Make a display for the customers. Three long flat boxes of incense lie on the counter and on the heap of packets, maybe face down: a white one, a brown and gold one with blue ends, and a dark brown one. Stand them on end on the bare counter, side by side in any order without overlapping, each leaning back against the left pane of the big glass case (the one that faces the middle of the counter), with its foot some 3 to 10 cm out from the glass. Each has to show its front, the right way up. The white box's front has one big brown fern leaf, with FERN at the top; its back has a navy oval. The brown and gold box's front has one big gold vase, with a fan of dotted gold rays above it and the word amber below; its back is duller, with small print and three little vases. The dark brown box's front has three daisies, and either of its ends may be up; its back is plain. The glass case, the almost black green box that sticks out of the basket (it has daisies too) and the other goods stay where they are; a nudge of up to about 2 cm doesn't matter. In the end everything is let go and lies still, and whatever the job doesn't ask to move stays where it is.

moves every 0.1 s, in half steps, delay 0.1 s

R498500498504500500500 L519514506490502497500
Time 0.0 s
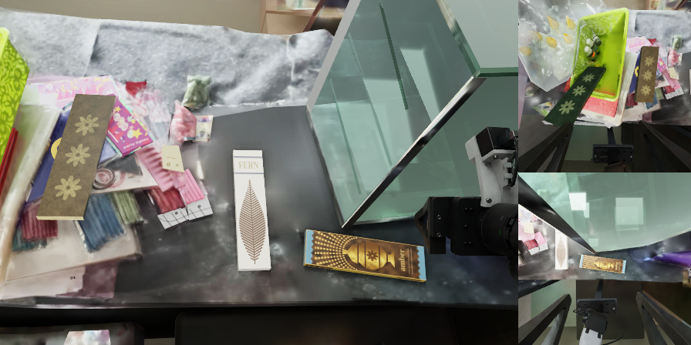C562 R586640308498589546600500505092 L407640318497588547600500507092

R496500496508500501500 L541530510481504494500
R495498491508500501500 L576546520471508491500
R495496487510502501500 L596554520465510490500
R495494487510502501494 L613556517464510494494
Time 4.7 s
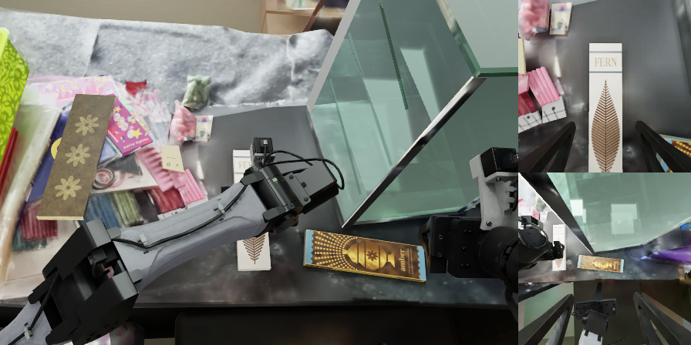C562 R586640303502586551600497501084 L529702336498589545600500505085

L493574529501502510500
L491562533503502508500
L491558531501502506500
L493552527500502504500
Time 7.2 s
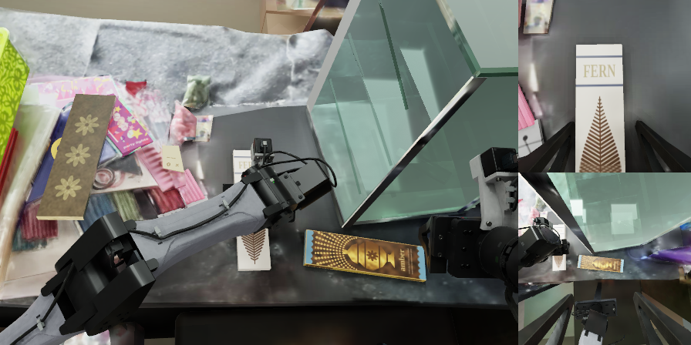C562 R586640303502586551600497501084 L530711342498588547600500504085

L492516497
L492516497
L492516497
L492516495
L492516495
L492514495
L492514495
L492514495498500504460
L492514495498500504460
L497514494496500502473
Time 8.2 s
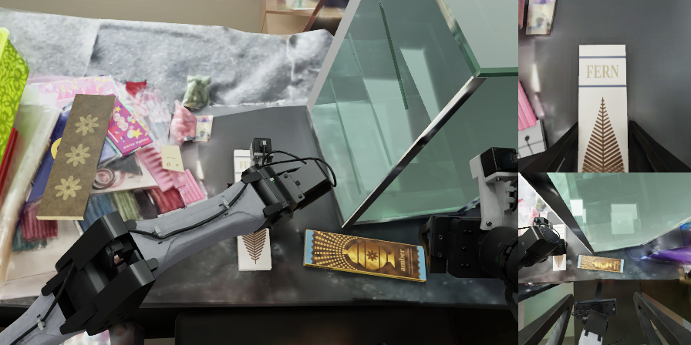C562 R586640303502586551600497501084 L529711342497588547600501504062

L497514494496500502481
L497514494496500502481
L497514494496500502481
L497514494
L497514494
L497488494
L499460494496502502490
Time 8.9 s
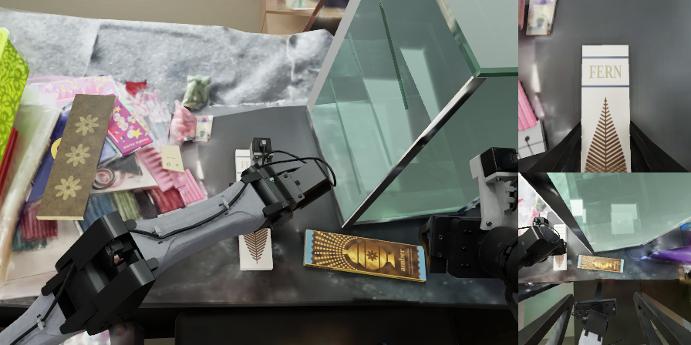C562 R586640303502586551600497501084 L529711342497588547600501504059

R504502500500498496500 L501418494498504498490
R506502503503498492500 L502376496501506492490
R500524498497490492500 L520364522509516475490
R495542493491482489500 L539364548516524457490
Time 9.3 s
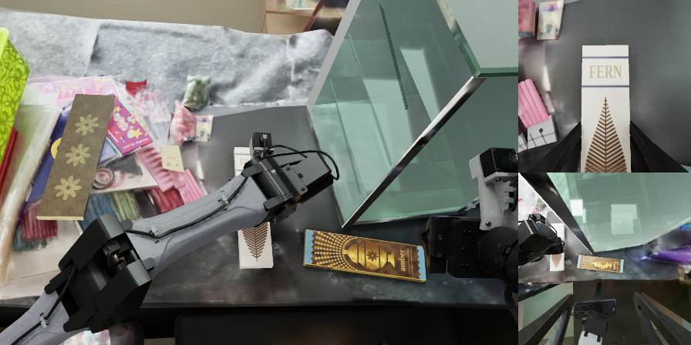C562 R586641303502586551600496502084 L529706342497589545600502504059

R487556491487474489500 L545370567526534446490
R485558490485472486500 L560352584537540433490
R485552490487472485500 L573336592548546424490
R487546491489472485500 L587324593558550419490
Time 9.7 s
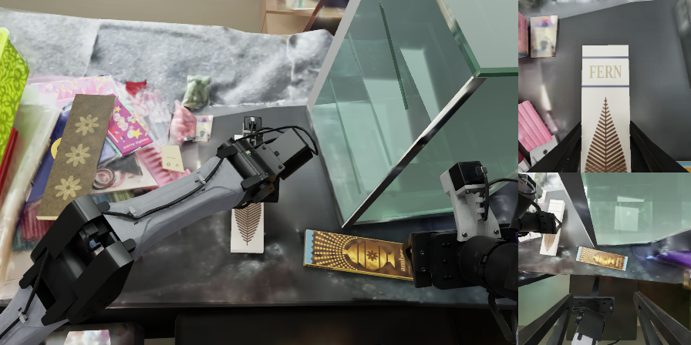C562 R584650301499589545599494514084 L527705350512589544599489496059

R491542491489474487500 L590322584564552422490
R493538491489476487500 L589320575570552423490
R493538491487476487500 L584322563574552427490
R493538493485476488500 L579322554576552429490
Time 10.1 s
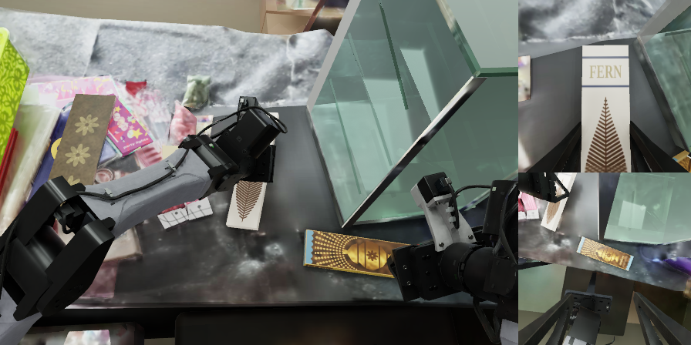C562 R581657300498592539596491528084 L531703361541576550591466477059

R495534491485478488500 L576330546577550433490
R497530492485478488500 L566352547583548438490
R495526491485478488500 L553356534586544442490
R497524492485480490500 L542360522590542447490
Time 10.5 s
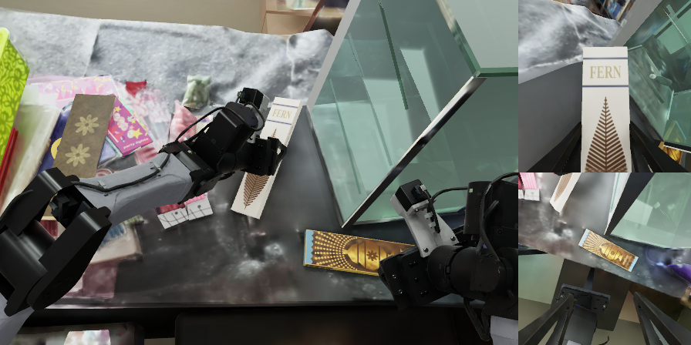C562 R579662299497594533591489541084 L538695365571549550570450450059

R497524492483480490500 L535366508591540451490
R497524490483480490500 L531374493589540455490
R497520492485480490500 L525382476589538457490
R497516492485480490500 L520386464589536459490
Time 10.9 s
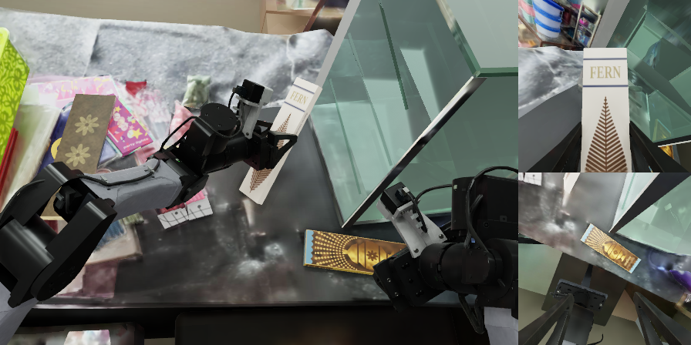C562 R578664299497596528586488549084 L542687367585521548552453428059

R496512496485482490500 L519382450593536459490
R496510498485482490500 L518376438595534459490
R498508498487484491500 L515384429590532463490
R498506498489484491500 L514390423586530465490
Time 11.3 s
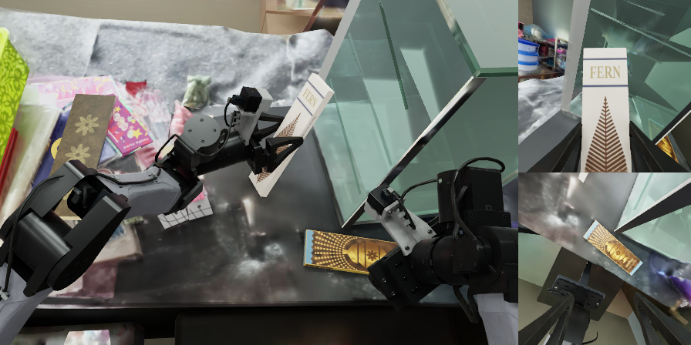C562 R576666300497597523581489557084 L545680363593494537533471410058

R500502498491486491500 L511396427576526467490
R500502498491488493500 L509398431570522469490
R502500496493492493500 L506402442555516473490
R503496494494494495500 L505406452547512477490
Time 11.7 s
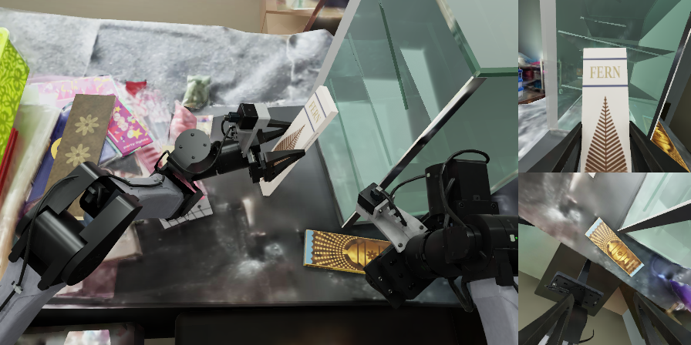C562 R575668300498598519578490562084 L546678358595479524522488403058

R503494494496496496500 L506408460538508480490
R505494494 L506408464536506482490
R501494492498500498500 L505414472526504485490
R499494492500502502500 L504420476519502488490
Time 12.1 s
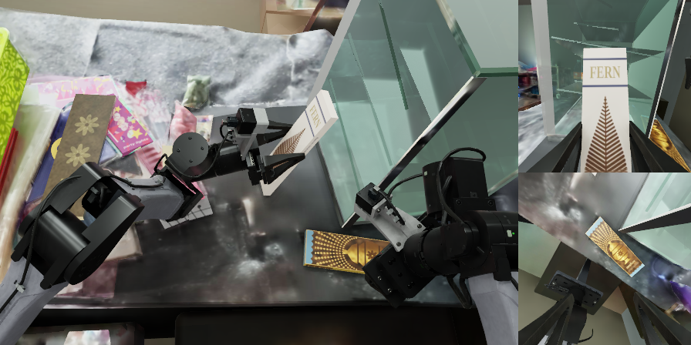C562 R575668300498598518577490563084 L546677356595477521520492402058

R499494492 L504420476519502488490
R501494492 L504420476519504488490
R499494492 L505420474519504488490
R499496492 L505418474519504488490
R499496492 L505418474519504488490
R501496492 L505420474519504488490
R501496492 L505418474519504488490
R501496494 L505418474519504488490
R499496492 L505418474521504488490
R499496494 L505418474521504488490
R499496492 L505418474520504486490
R501496492 L505418474519504488490
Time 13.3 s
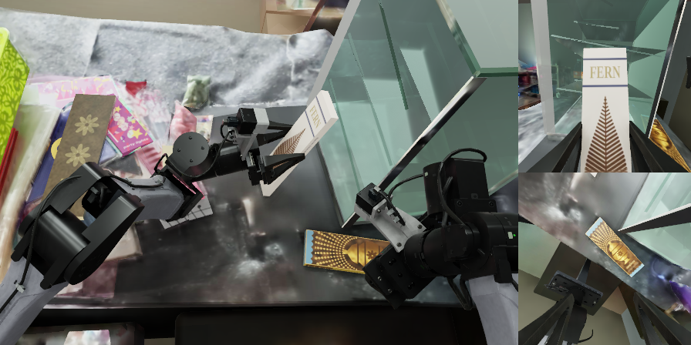C562 R575668300498598518577490563084 L546678356595478521520492402058

R501496492 L505418474521504488490
R500500500500500500500 L500500500500500500490
hold
L500496498
R501500494 L500492498
R501502492 L500492498
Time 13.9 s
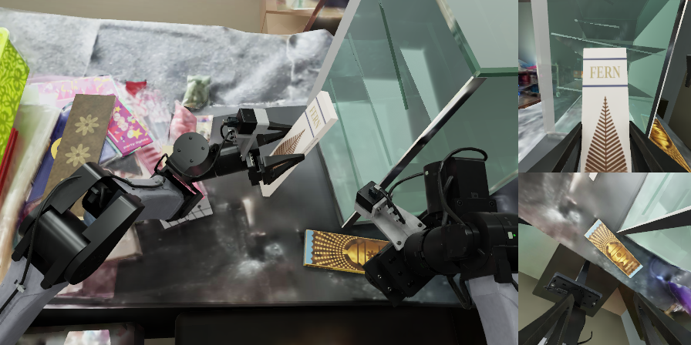C562 R575668301498598520577489563084 L546678356595478521520491402058

R501502492 L500492498
R501502492 L500494498
R501502492 L500498500
R501502492 L500500500500500500490
R501502492
R501502492
R501502492
R501502492
R501502492
R501502492
R501502494
R501502494
R500500496
R500500496
R500500496
R500500496
R500500496
R500500496
R498500496
R498500496
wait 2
R500502502 L504466498506502499490
R501504508502500500500 L509432495515504495490
R501504508 L514424497517502496490
R501504508 L518418498517500496490
R501504506 L526448499516498498490
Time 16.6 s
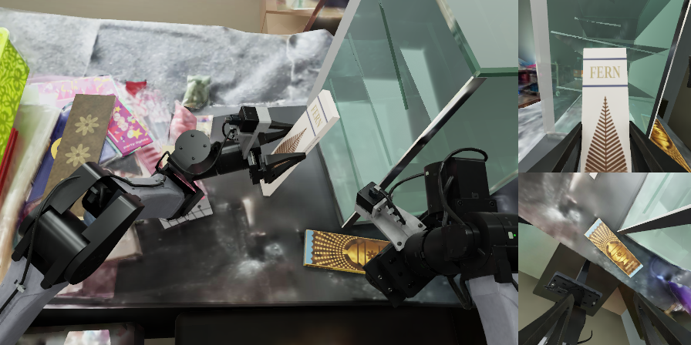C562 R576668301498598519577489563084 L547678357596479521520490402058

R501504506 L532476497514498501490
R499502506 L539474492518498500490
R499500508 L541474490520498498490
R499500508 L544476486521500496490
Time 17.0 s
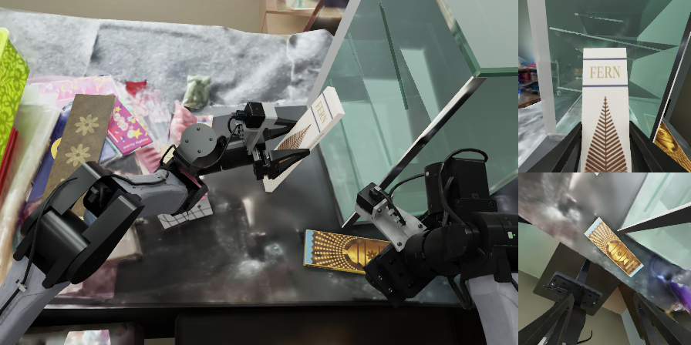C562 R576668301498598519577489563084 L549678359596481522521493402058

R499500508 L546478483519500496490
R499500508 L542482482517500496490
R499500508 L538484480515500495490
R499500508 L534486479513500493490
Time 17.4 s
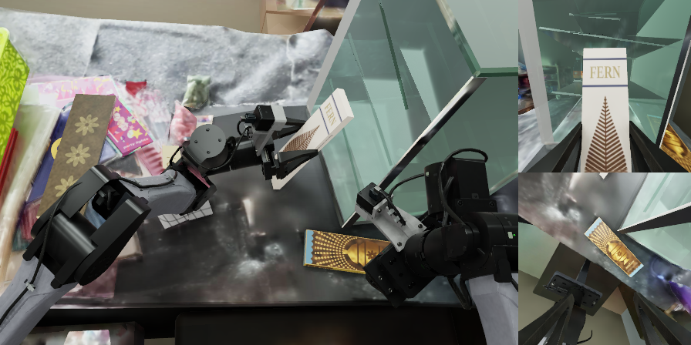C562 R576668301498598519577489563084 L553678359596479521520497402058

R499502508 L532486477513500491490
R499500506 L528488477513502491490
R500502504 L527492475511502493490
L525494474509504495490
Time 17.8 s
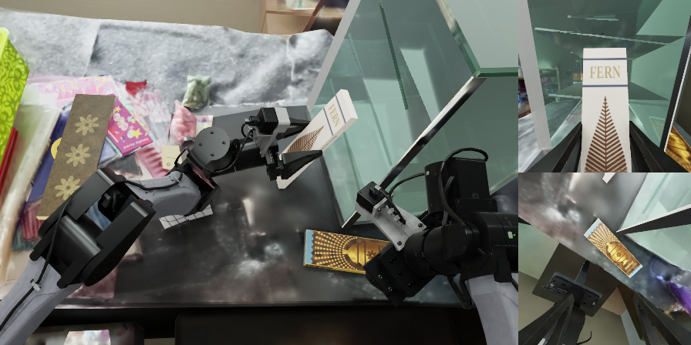C562 R576668301498598520577489563084 L554678360595477520521499402058

L525496476508504497490
L523496476506502497490
L523496476506502497490
L521496476506502499490
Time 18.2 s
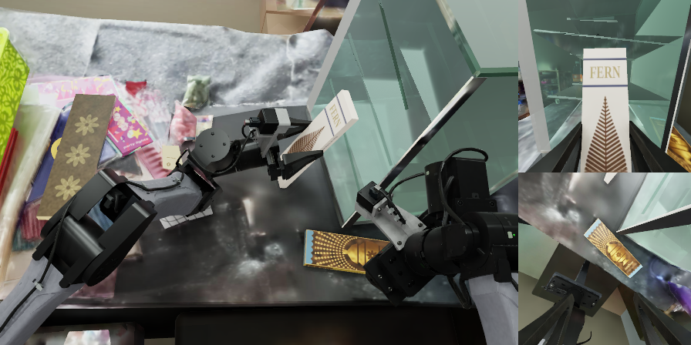C562 R576668301498598520577489563084 L555678360595476520520500402058

L521496476506502499490
L521498474502504502490
L521502474500506504490
L521502474500504504490
L521502474500504504490
L523502474500504504490
L521502474500504504490
L521502474500506504490
L521502474500506504490
L523502474500504504490
L521502474500504504490
L521502474500504504490
L521502474500506504490
L521502474500504504490
L521502474500504504490
L521502474500504504490
R500502504 L513462487504500498490
R501504508502500500500 L506422501509496495490
R501502508 L514432497507494495490
R502500504 L523440492506496497490
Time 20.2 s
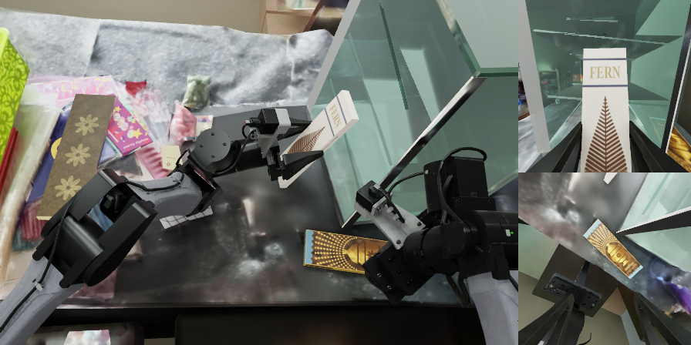C562 R576669302498598520577489563084 L555678360595476520521499402058

L527462489504496496490
L532482485502498498490
L526480479507502495490
L519478474509506493490
